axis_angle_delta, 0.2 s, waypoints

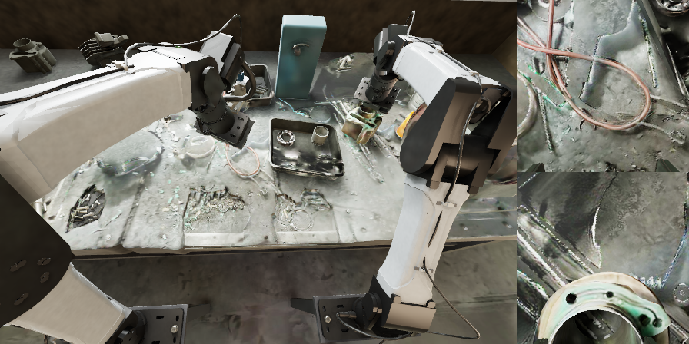R 540 -384 85, 32 -32 -89, -58 -81 8, 55. L 389 39 135, 33 -18 -93, -46 -89 0, 67. Camera 51 4 538, 50 -5 -86, -5 -100 3

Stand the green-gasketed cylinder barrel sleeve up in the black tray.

right position: 0.7 -0.4 2.9; rotation: -0.41 -0.91 -0.02 4.1; gripper: 1.4
left position: 0.0 0.0 0.0; gripper: 6.7
